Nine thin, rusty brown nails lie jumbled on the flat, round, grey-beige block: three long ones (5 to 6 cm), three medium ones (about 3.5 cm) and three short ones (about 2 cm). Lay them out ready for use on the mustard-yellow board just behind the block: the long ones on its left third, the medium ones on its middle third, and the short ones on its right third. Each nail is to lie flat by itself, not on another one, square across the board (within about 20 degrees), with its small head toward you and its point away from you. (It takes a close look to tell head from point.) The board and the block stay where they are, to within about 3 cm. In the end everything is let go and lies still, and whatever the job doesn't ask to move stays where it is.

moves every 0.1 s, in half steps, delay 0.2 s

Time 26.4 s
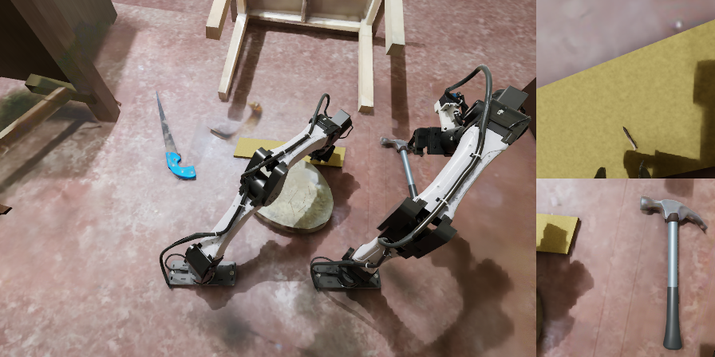C560 R612651365500588548600500500092 L549716399499595533586518451016

L507412450500562504500
L509422445498562504500
L511430439496564505500
L516434435495566502500
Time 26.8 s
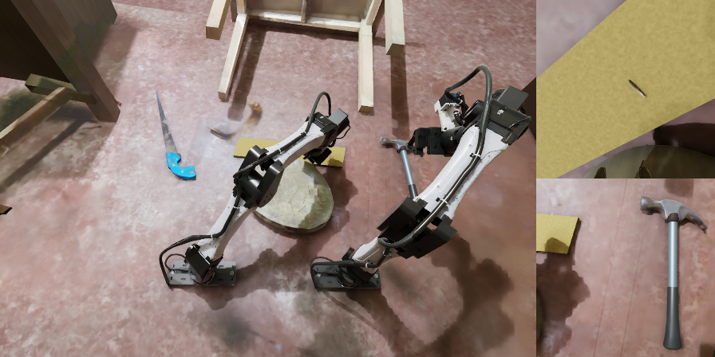C560 R612651365500588548600500500092 L543710394497595530569524431016

L516436435493566501500
L514438434494566499500
L514438434494566499500
L514442434495566498500
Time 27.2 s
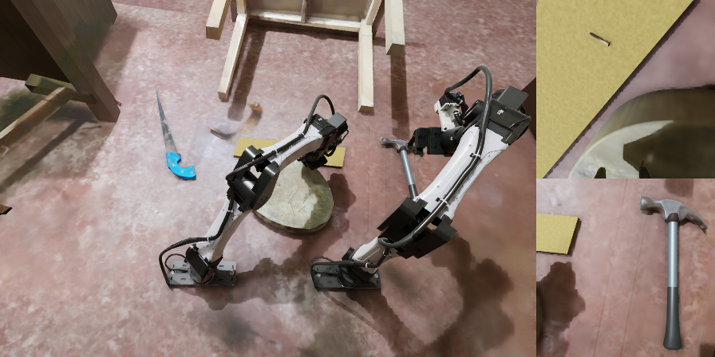C560 R612651365500588548600500500092 L539708385495597524545524414016

L514444434493566497500
L514448434491566496500
L514452434491566496500
L513454431490566493500
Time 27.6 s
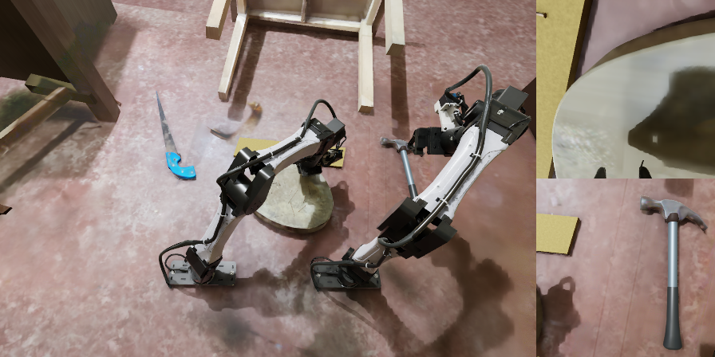C560 R612651365500588548600500500092 L536706377494598519518520404016

L513456431490566493500
L512456433491566491500
L512458433489566491500
L514462434489566491500
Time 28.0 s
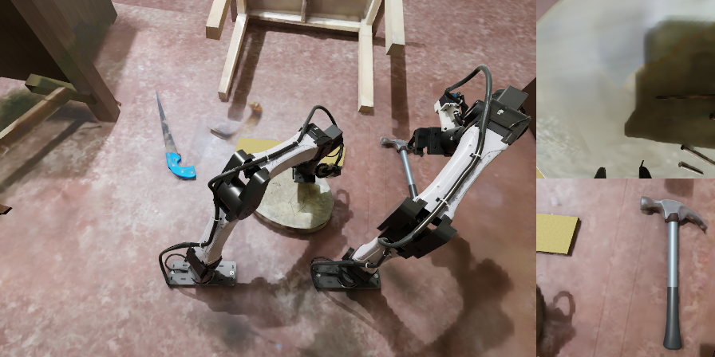C560 R612651365500588548600500500092 L533706368492599513490513401016

L515464437489566491500
L516468439490566489500
L516468444488566488500
L517468446489564486500
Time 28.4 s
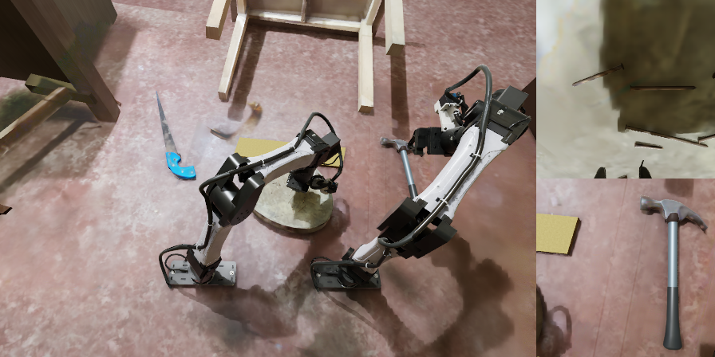C560 R612651365500588548600500500092 L529706360491599508459503409016

L518470449489564486500
L520472450489566484500
L521474452489566484500
L521474457490566483500
